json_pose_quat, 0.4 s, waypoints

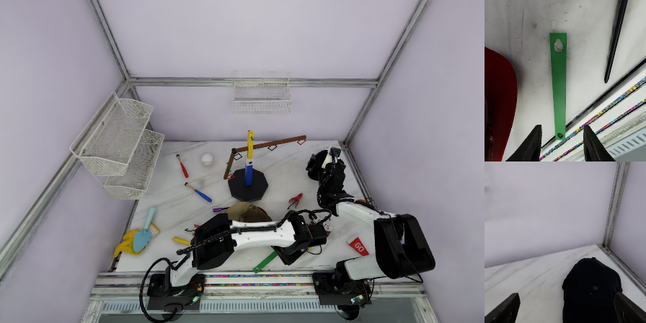R 435 -293 212, 96 -24 -17, -25 -97 -5, 92. L 96 -80 76, 9 5 -99, -80 -58 -10, 42. Camera -130 74 885, 64 -2 -77, -1 -100 1
{"right": {"position": [0.435, -0.293, 0.212], "rotation": [0.064, 0.755, -0.114, 0.643], "gripper": 0.092}, "left": {"position": [0.096, -0.080, 0.076], "rotation": [0.045, -0.890, 0.454, -0.027], "gripper": 0.042}}

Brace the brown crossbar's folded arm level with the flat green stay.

{"right": {"position": [0.435, -0.293, 0.213]}, "left": {"position": [0.113, -0.073, 0.025], "rotation": [0.041, -0.895, 0.444, -0.028], "gripper": 0.041}}
